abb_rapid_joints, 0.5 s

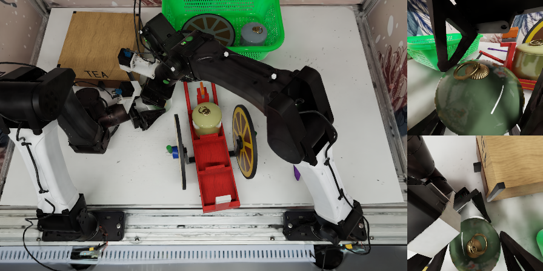R joints 47 135 117 -42 -18 -24, 359 145 94, 9 55 -83, 97 -23 -4, 80. L joints -2 130 30 84 58 14, 354 145 34, 46 -87 -17, -88 -47 1, 79. Camera -1 0 700, 34 0 -94, 0 -100 0
T_ROB_R: MoveAbsJ [47.1,134.8,116.8,-42.0,-17.6,-24.1], vmax, fine, tool0;
T_ROB_R: g_MoveTo 79.8;
T_ROB_L: MoveAbsJ [-2.4,130.0,29.7,84.2,58.1,13.9], vmax, fine, tool0;
T_ROB_L: g_MoveTo 79.3;

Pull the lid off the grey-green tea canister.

T_ROB_R: MoveAbsJ [47.2,133.3,118.2,-41.8,-17.9,-25.0], vmax, fine, tool0;
T_ROB_R: g_MoveTo 68.2;
T_ROB_L: MoveAbsJ [-1.9,130.4,29.5,83.1,56.8,13.9], vmax, fine, tool0;
T_ROB_L: g_MoveTo 72.3;
